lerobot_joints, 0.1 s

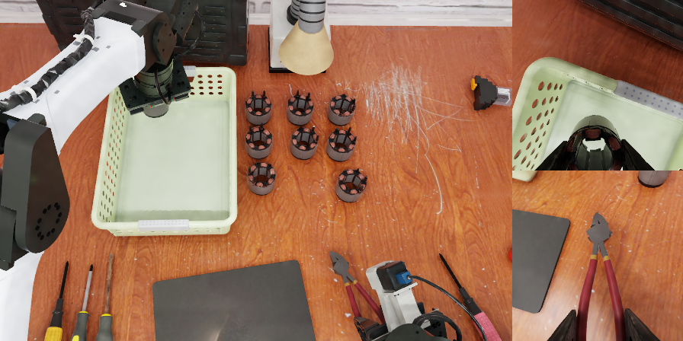R joints 63 35 13 -33 25 38, 135 -164 53, 58 33 -74, 40 -91 -9, 41. L joints -21 132 117 -60 -16 -42, 494 169 80, 32 18 -93, 39 -92 -4, 48. Camera 1 10 732, 48 -2 -88, -1 -100 2
{"right_j1.pos": 62.9, "right_j2.pos": 34.8, "right_j3.pos": 12.6, "right_j4.pos": -32.6, "right_j5.pos": 25.1, "right_j6.pos": 37.6, "right_grip.pos": 45, "left_j1.pos": -20.8, "left_j2.pos": 131.8, "left_j3.pos": 116.5, "left_j4.pos": -59.5, "left_j5.pos": -16.3, "left_j6.pos": -41.5, "left_grip.pos": 53}

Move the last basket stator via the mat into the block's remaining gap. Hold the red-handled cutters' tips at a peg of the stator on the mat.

{"right_j1.pos": 53.3, "right_j2.pos": 25.5, "right_j3.pos": 11.6, "right_j4.pos": -30.0, "right_j5.pos": 16.5, "right_j6.pos": 18.6, "right_grip.pos": 38, "left_j1.pos": -24.2, "left_j2.pos": 121.1, "left_j3.pos": 111.6, "left_j4.pos": -62.1, "left_j5.pos": -14.6, "left_j6.pos": -36.5, "left_grip.pos": 46}
